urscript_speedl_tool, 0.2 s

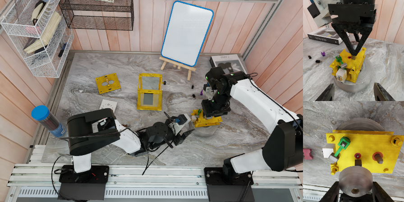R 273 703 378, -2 100 1, 99 2 17, 44. L 173 707 332, 86 17 48, 49 1 -87, 56. Camera 839, 2 84 54, 100 -2 0

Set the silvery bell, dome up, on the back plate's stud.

speedl(in_tool([-0.001, 0.000, -0.002, 0.00, 0.00, 0.00]), a=5) # right
rq_move(255) # right
speedl(in_tool([0.001, -0.003, -0.001, 0.00, 0.00, 0.00]), a=5) # left
rq_move(99) # left
